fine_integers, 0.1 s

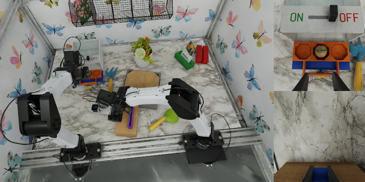R 156 135 63, 5 30 -95, 99 -17 0, 24. L 399 288 137, 60 2 -80, 4 -100 0, 41. Camera -170 22 860, 51 -3 -86, -9 -100 -3
15560,13520,6256,-22361,-18828,-3499,2397,39949,28811,13675,-29674,-524,-9855,4113

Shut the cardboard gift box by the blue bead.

15489,13537,5957,-22395,-18782,-3381,2116,39943,28805,13660,-29677,-496,-9854,4062
